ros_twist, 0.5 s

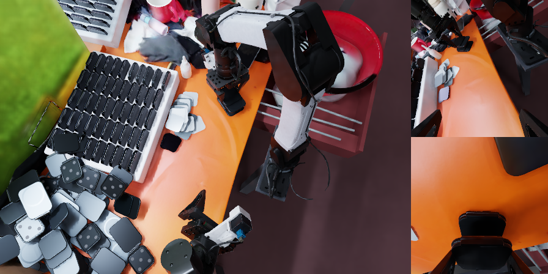R 209 -356 43, -21 17 -96, -60 -80 -1, 58. L 131 -29 128, 5 -87 -50, -86 22 -46, 94. Camera 146 7 770, 11 -28 -96, -93 -36 0

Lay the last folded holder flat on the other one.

right_twist: {linear: {x: -0.001, y: 0.000, z: -0.023}, angular: {x: 0.00, y: 0.00, z: 0.00}}
right_gripper: {position: 0.047}
left_twist: {linear: {x: 0.000, y: 0.000, z: 0.000}, angular: {x: 0.00, y: 0.00, z: 0.00}}
left_gripper: {position: 0.095}
